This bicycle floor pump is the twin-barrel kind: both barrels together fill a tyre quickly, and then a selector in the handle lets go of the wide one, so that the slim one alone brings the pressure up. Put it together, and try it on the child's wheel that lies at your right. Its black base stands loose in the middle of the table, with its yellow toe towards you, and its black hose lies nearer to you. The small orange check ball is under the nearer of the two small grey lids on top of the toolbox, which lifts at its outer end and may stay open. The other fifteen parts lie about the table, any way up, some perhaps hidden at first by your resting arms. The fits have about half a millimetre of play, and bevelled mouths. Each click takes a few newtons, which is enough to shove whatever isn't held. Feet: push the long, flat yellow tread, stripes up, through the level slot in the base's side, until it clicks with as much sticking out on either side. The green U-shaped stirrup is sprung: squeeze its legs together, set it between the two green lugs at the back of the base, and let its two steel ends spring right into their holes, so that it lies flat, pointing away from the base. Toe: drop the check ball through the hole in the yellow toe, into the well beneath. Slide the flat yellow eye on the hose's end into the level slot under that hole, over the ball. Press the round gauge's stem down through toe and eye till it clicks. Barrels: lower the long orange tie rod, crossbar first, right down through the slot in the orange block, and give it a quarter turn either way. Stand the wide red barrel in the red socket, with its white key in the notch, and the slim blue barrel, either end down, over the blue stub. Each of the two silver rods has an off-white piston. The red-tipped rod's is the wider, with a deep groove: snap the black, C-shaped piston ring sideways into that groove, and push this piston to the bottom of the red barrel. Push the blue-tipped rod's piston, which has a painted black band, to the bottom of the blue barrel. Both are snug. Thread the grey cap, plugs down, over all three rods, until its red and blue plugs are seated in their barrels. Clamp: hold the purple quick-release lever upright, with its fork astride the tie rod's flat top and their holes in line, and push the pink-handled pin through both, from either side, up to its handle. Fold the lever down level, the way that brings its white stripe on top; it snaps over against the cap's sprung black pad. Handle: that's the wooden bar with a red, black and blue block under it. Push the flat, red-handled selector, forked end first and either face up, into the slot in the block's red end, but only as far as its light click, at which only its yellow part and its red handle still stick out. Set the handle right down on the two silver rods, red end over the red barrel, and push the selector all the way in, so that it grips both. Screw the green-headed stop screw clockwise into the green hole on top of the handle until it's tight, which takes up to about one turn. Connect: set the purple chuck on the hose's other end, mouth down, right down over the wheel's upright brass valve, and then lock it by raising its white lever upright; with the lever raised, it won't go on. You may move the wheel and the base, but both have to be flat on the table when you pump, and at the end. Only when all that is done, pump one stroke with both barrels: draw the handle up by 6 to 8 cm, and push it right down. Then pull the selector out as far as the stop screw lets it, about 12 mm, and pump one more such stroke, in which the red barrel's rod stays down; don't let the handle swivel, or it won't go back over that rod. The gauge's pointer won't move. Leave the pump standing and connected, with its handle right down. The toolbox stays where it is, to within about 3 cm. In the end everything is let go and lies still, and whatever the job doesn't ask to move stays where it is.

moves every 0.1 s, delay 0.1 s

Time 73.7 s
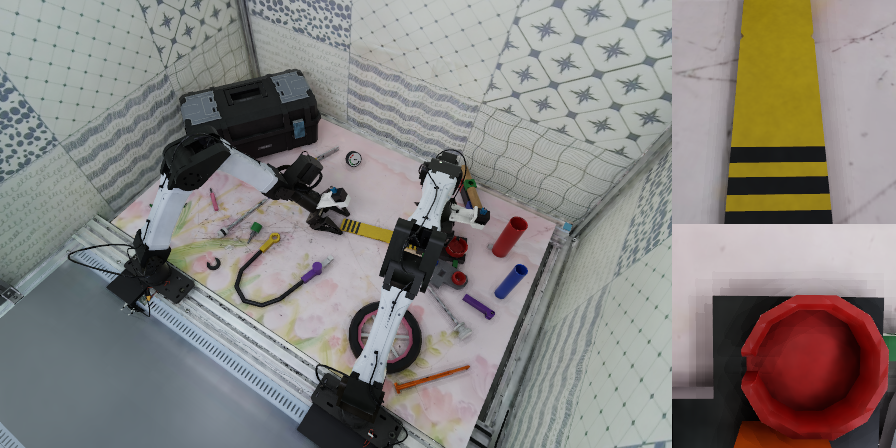C557 R575730390532594491475500403058 L508740408578555471466498406063

R497506500501500503500 L505501500
R496506499501500503500 L503501500
R496505499501500503500 L503501500
R496505499501500503500 L503501499
R496504499501500503500 L503501500
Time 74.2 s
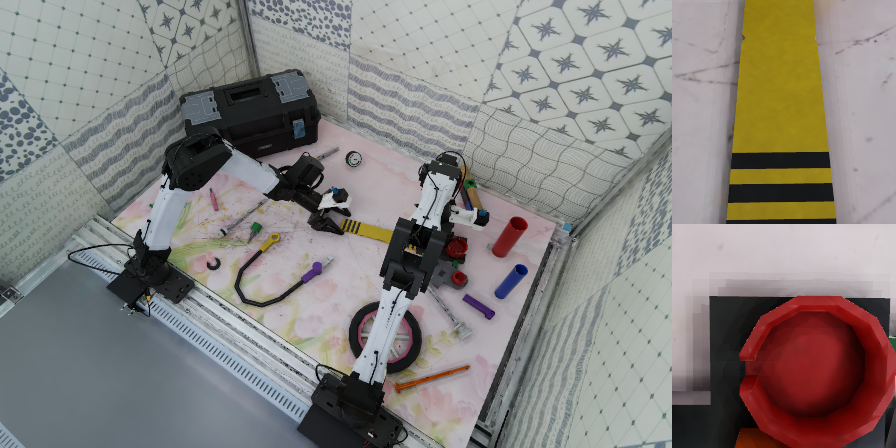C557 R575730390533594492475500403058 L508740408578555471466498406063

R496503499500500503500 L503501500
R497502499 L503502499
R498499500 L503502499
L503502499
L503502499
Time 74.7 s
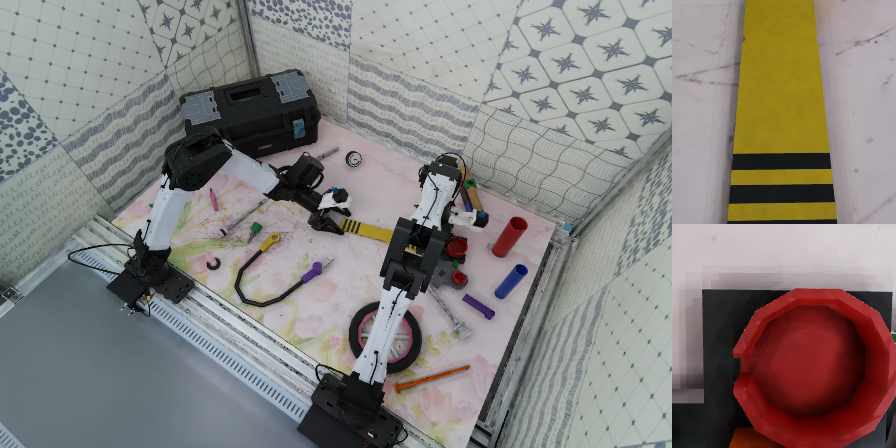C557 R574731390531595492475500403058 L508739408578555471466499406063

L503502499
L502502499
hold
hold
hold
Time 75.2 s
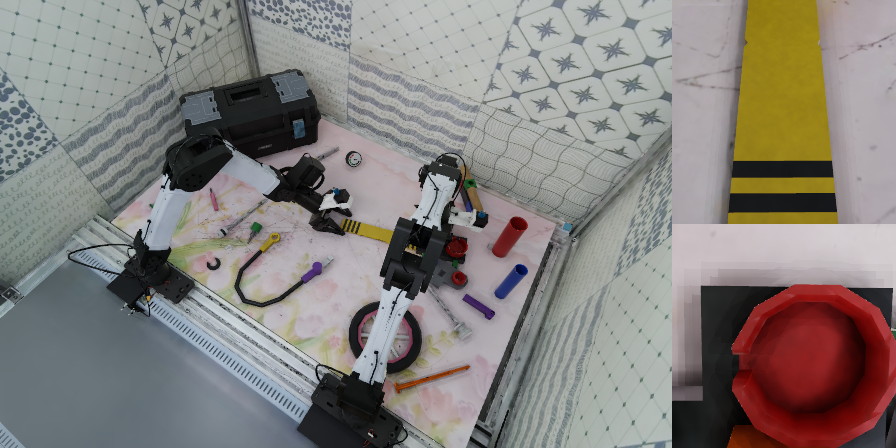C557 R574731390530595492475500403058 L509740408579555472467499405063

hold
hold
hold
hold
hold
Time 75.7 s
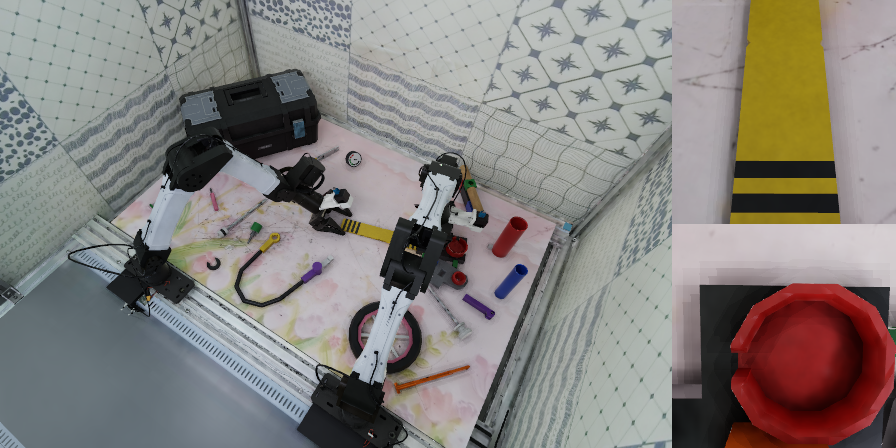C557 R574731390530595492475500403058 L509740408579555472468499405063

hold
R500500500501500500460 L499501500500500500460
R500500500501500500460 L499501500500500500460
R500501500500500500461 L499501499500500500460
R500500501501500500466 L499501499500500500462
R500500501501500500466 L499501500500500500462
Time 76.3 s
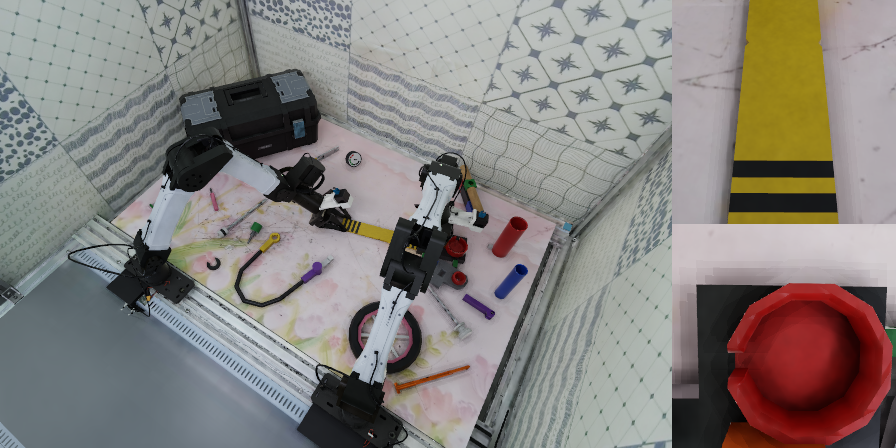C557 R574731390530595492475500403035 L509740408579555473468499405039

R500500501501500500466 L499501500500500500462
R498506499499500502490 L499500497500499500490
R495512497498500503490 L499500495500497500490
R493517495497500505490 L499500493500496501490
R491522493495500506490 L498499492499495502490
R488528492494500508490 L499498490499495502490
R486533490493500509490 L498498490499495503490
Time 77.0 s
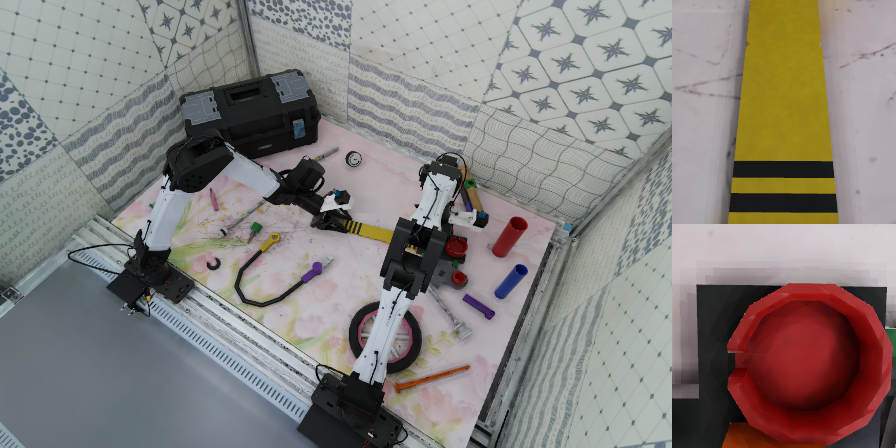C557 R574731390530595492475500403035 L510740406580554475470500405039

R484538488491500510490 L502498492499496503490
R481543486490500512490 L506498493499497503490
R481543487490500512490 L510498493499498503490
R482542487490500512490 L514498494
R482543486490499512490 L516499494
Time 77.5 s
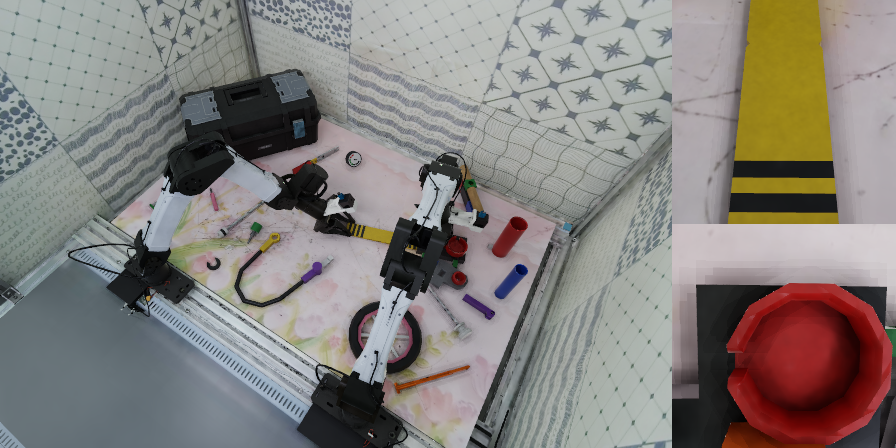C557 R574731390529595491474499403035 L514739404580555478473499404039

R482543486490499511490 L516500495
R482543486490499511490 L515500495
R482543486490499511490 L515499494
R482543486490499511490 L515498494499500501490
R482543486490499511490 L515498494
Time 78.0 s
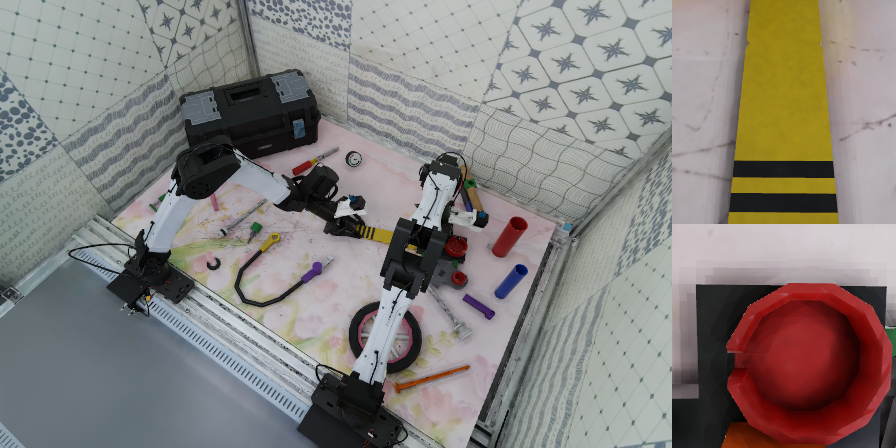C557 R574731390529595491474499403035 L520739402580555478474499404039

R482543486490499511490 L516497494500500500490
R482543486490499511490 L517496494
R482542486490499511490 L518496493500501499490
R482542486490499511490 L519495493
R482543486490499511490 L519495493
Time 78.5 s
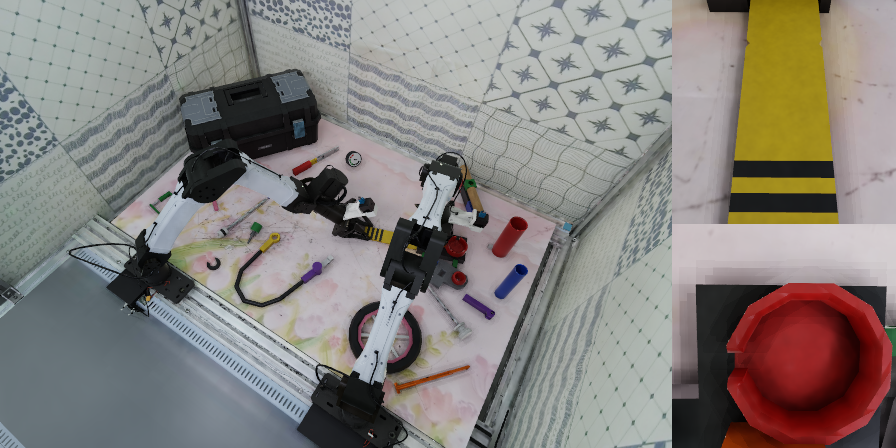C557 R574731390529595491474499403035 L526739400580555478474499404039

R482543486490499511490 L519494493
R482543486490499511490 L520494492
R482542486490499511490 L520494492
R482543486490499511490 L519494493
R482543486490499511490 L516494493
